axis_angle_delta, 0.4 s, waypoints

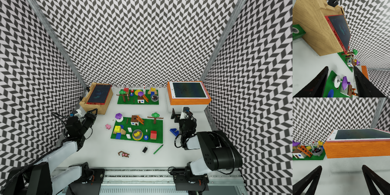R 377 -292 141, 100 -2 -9, -2 -100 -2, 92. L 352 314 148, 94 -12 -31, 22 -48 85, 57. Camera -47 -54 795, 64 1 -77, 0 -100 -1

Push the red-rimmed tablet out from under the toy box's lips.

right position: 0.0 0.0 0.0
left position: 1.5 -1.8 0.9; rotation: -0.87 -0.45 0.19 23.1; gripper: 5.7
